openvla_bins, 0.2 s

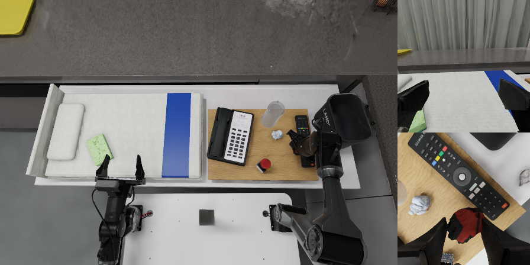R 368 64 810, 13 18 98, 68 70 -22, 47. L -260 88 768, 3 -95 30, 100 2 -1, 99. Camera 933, -4 -33 -94

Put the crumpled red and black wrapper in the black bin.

159 108 112 139 129 109 6 128 128 128 128 128 128 255
